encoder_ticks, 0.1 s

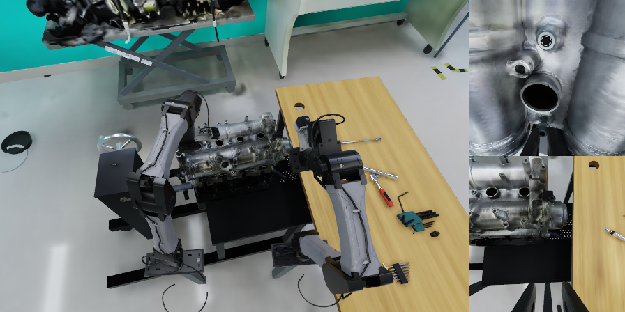R joints 6 61 89 -80 0 -1, 230 -203 326, 59 7 -81, 12 -99 0, 27. L joints -16 107 112 -87 -9 62, 362 159 211, 14 13 -98, -97 -20 -17, 9. Camera -148 4 981, 51 -2 -86, -7 -100 -2
2118,2746,3056,1134,2051,2040,27,1868,3271,3318,1054,1946,2758,9

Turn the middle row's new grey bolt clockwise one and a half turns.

2118,2746,3056,1134,2051,2040,27,1865,3273,3310,1063,1945,3209,6
